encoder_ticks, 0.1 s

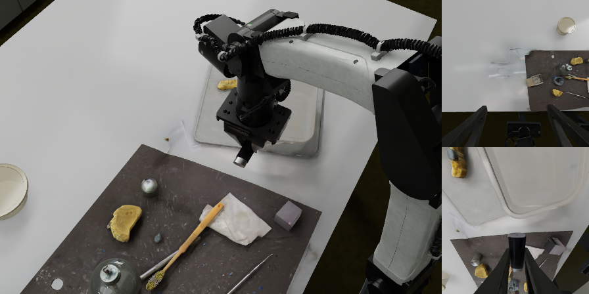R joints -18 103 77 -64 0 68, 308 -317 86, 0 1 -100, -100 -7 0, 22. L joints 14 77 99 -85 6 11, 270 271 314, 47 2 -88, 4 -100 0, 94. Camera 119 76 776, 28 -44 -85, -84 -53 0
1844,3214,2921,1314,2043,2824,22,2206,2919,3174,1085,2112,2169,94

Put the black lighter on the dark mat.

1919,3251,2962,1304,2044,2928,18,2206,2919,3174,1085,2112,2169,94
